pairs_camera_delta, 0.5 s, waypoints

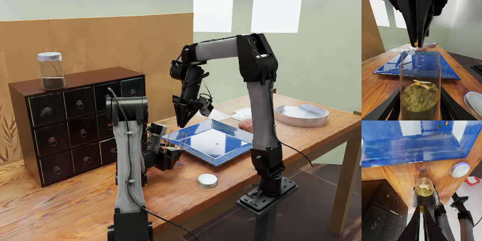R 3 11 1088, -26 96 11, 60 25 -76, 8. L -26 98 1080, 71 -24 66, 71 24 -66, 63. Camera 559, 0 -93 -37

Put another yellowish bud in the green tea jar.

R: position x=-3 y=-3 z=-10 rotation rx=-1.8 ry=-0.4 rz=+1.4 grip=-1 | L: position x=+0 y=+1 z=+0 rotation rx=+0.1 ry=+0.1 rz=-0.6 grip=-40
